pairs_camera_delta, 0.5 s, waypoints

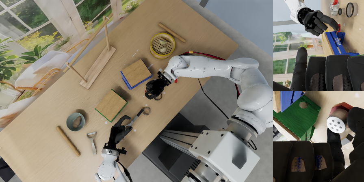R 75 9 1064, -19 34 92, 76 -54 36, 19, tips -2 -136 176, 2 -176 180, 3 -140 115, 13 -136 104, 23 -130 90. L -33 166 880, 83 -50 -24, -19 -66 73, 41, tips -35 126 185, -33 188 186, -9 137 114, 2 136 103, 13 133 91. Camera 1130, 1 -20 -98

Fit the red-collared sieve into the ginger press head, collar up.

R: position x=-33 y=+16 z=-87 rotation rx=-21.9 ry=-18.5 rz=+16.7 grip=-19 | L: position x=+21 y=-61 z=+37 rotation rx=+6.9 ry=+21.5 rz=-21.1 grip=+1 thumb thumb_x=+0 thumb_y=-1 thumb_z=+0 index index_x=+0 index_y=+0 index_z=+0
